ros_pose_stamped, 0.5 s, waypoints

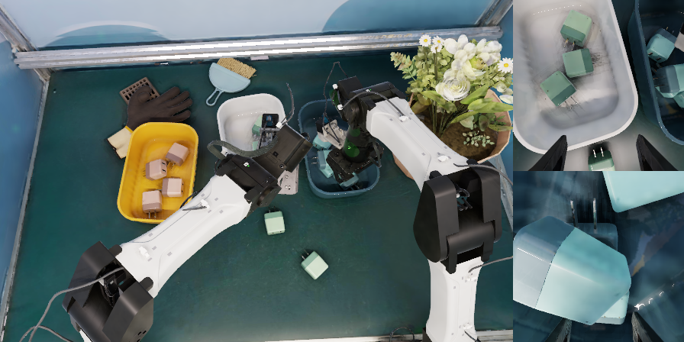R 386 -191 48, -15 0 -99, 53 -85 -8, 53. L 370 -15 121, 48 -13 -87, -14 -99 8, 62. Camera 73 20 847, 38 0 -92, -5 -100 -2
right_pose: {position: {x: 0.3857, y: -0.1912, z: 0.0484}, orientation: {x: -0.959, y: -0.276, z: 0.070, w: 0.021}}
right_gripper: {position: 0.0532}
left_pose: {position: {x: 0.3698, y: -0.0147, z: 0.1208}, orientation: {x: 0.965, y: -0.057, z: 0.249, w: 0.054}}
left_gripper: {position: 0.0623}

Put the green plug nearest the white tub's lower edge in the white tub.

right_pose: {position: {x: 0.3712, y: -0.1945, z: 0.1078}, orientation: {x: -0.958, y: -0.276, z: 0.078, w: 0.029}}
right_gripper: {position: 0.0547}
left_pose: {position: {x: 0.2953, y: -0.0138, z: 0.1098}, orientation: {x: 0.976, y: 0.036, z: 0.215, w: 0.012}}
left_gripper: {position: 0.0633}
